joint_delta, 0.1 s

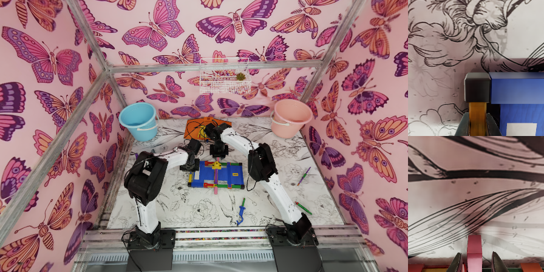R joints 37 150 135 -76 1 39, 403 -13 22, 0 -1 -100, -6 -100 1, 26. L joints -28 109 64 -31 -6 -22, 344 145 16, 27 -2 -96, -7 -100 0, 14. Camera -118 65 872, 63 0 -78, -2 -100 -2

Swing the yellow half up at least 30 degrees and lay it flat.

R502408454475501498501 L500500500500500500486
